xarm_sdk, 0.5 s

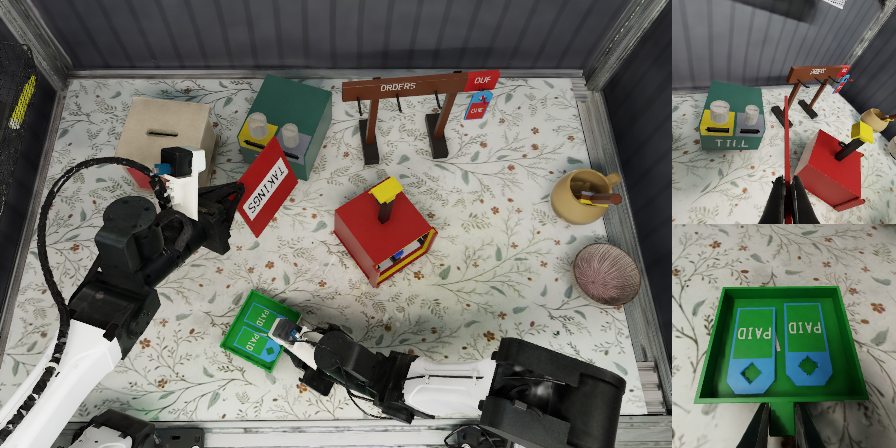R 161 62 33, 36 70 -62, 89 -46 1, 15. L 346 138 254, 77 -57 -29, -47 -82 33, 4. Camera 1 2 928, 40 -1 -92, -1 -100 1
right.set_servo_cartesian([161.3, 61.8, 33.2, 179.1, -52.0, 63.6])
right.set_gripper_position(143)
left.set_servo_cartesian([345.6, 137.6, 254.4, 131.3, -63.8, 15.4])
left.set_gripper_position(34)

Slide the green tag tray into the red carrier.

right.set_servo_cartesian([166.7, 5.4, 84.4, 180.9, -50.7, 52.9])
right.set_gripper_position(0)
left.set_servo_cartesian([345.6, 137.6, 254.3, 131.3, -63.8, 15.4])
left.set_gripper_position(0)
